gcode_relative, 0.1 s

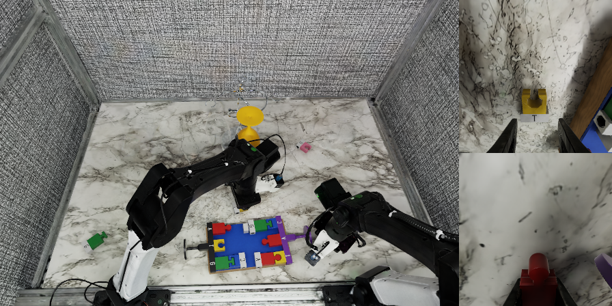R 156 -242 16, 1 0 -100, 75 66 1, 30. L 271 -1 55, 0 0 -100, -97 -25 0, 40. Camera -92 49 844, 57 -1 -82, -2 -100 0

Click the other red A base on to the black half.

T1 G91 G1 X-1.6 Y-0.5 Z13.0 A-0.1 B0.2 C-0.5 S0.0
T2 G91 G1 X-0.3 Y18.8 Z1.0 A-0.1 B-0.1 C0.0 S40.1
